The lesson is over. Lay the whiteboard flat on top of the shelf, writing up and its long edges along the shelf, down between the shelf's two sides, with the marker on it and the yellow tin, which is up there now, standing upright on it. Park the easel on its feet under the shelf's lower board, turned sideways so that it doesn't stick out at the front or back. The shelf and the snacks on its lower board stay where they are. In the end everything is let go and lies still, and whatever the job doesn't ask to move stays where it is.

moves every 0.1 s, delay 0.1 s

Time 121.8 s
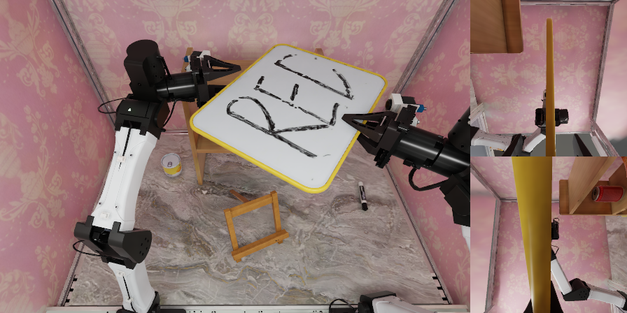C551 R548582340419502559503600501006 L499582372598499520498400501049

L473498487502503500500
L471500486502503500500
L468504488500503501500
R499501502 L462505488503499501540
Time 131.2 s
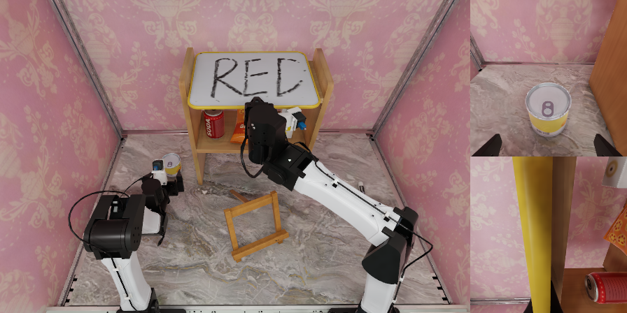C551 R513610391500502600500600498006 L435698396496521598600500504091

R503499501
R503499500
R502499500
hold
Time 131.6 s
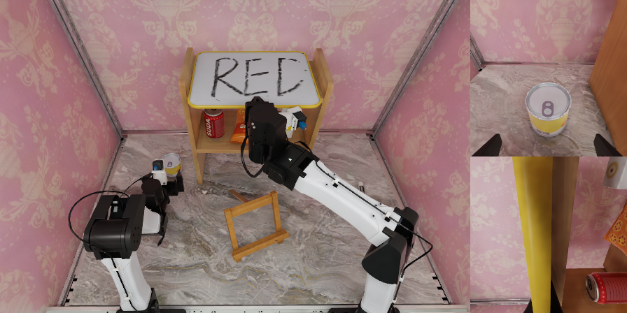C551 R513610391501502600500600498006 L435698396496521598600500504091

hold
hold
hold
hold
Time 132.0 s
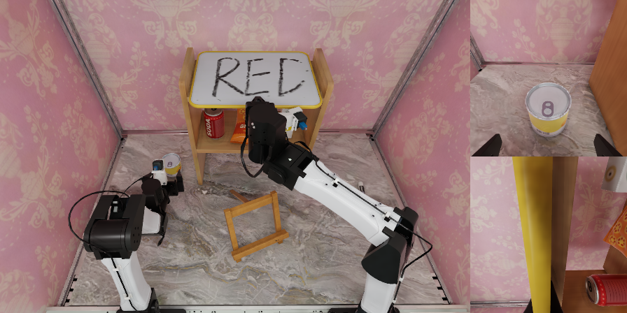C551 R513610391502502600500600498006 L435698396496521598600500504091

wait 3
R500500500501500500540
R500500500501500500540
R500503500499500499527
R499515501495500494500
R499518501494500493500
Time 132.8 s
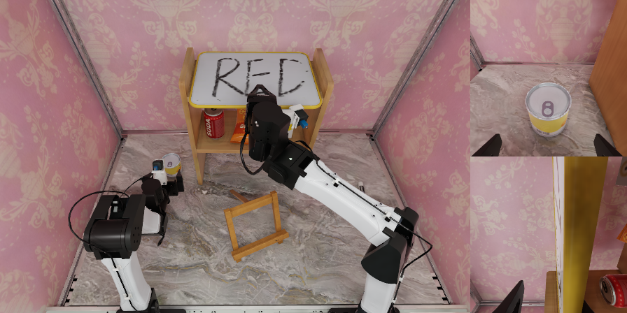C551 R514605391502496600494600504045 L435698396496521598600500504091

R499517501495500494500
R498515497495499494500
R498513492496499495500
R499510480497500496500
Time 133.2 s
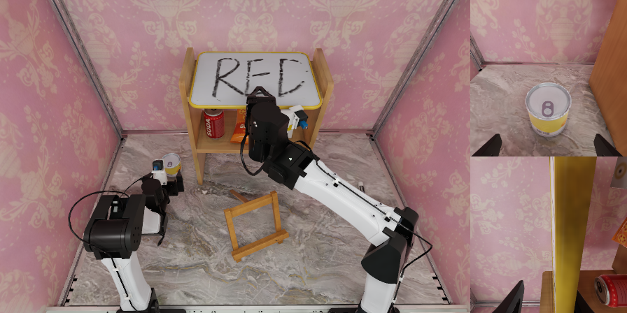C551 R514607391502499600497600501045 L435698396496521598600500504091

R499505467498500497500
R499500456
R502497452
R504498465
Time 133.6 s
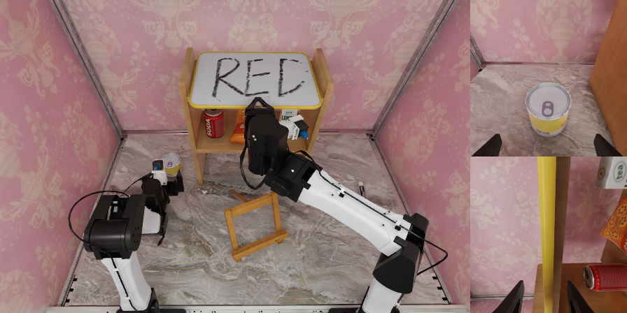C551 R513609381501501600500600499045 L435698396496521598600500504091

R512507473499501495505
R518517479498501491505
R525529485496500485500
R528529491496499484500
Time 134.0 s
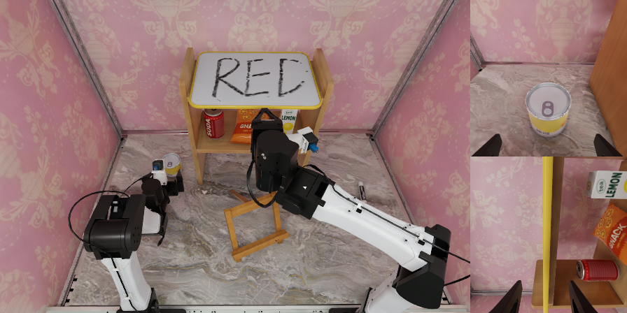C551 R517611372501502600504600498049 L435698396496521598600500504091

R528528497497498484500
R529530502497497484500
R528533504496496483500
R526534503496495483500
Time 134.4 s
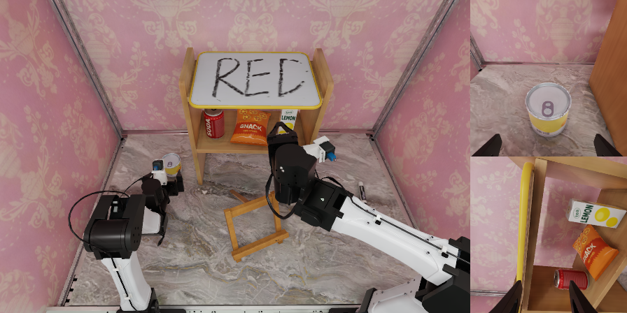C551 R528620370503506600519598494049 L435698396496521598600500504091

R516524502497495487500
R515524502497494488500
R517526502497494487500
R525534503496495484500
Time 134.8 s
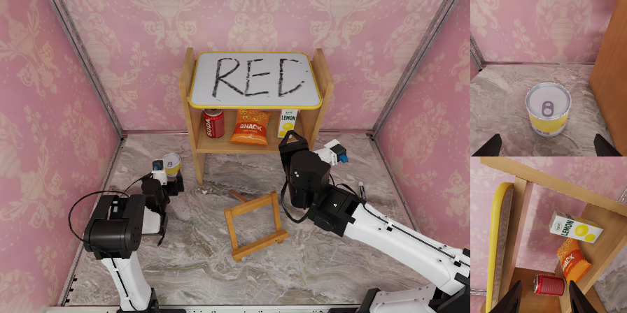C551 R537628370502510600532594490049 L435698396496521598600500504091

R518525502497495487500
R517523502497494488500
R518525502497494487500
R525532502496494485500
